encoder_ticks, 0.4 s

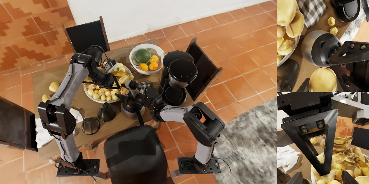R joints 43 106 53 54 -21 -1, 339 89 206, 45 89 0, 89 -45 0, 61. L joints -15 109 110 -80 34 4, 355 116 213, -1 -57 -82, -39 -75 53, 38. Camera -103 4 934, 51 -1 -86, -2 -100 0
2534,3257,2649,2662,1814,2039,61,1872,3292,3303,1140,2438,2095,38

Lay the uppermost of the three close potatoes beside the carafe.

2543,3279,2686,2634,1833,2039,61,1872,3292,3303,1140,2438,2095,0
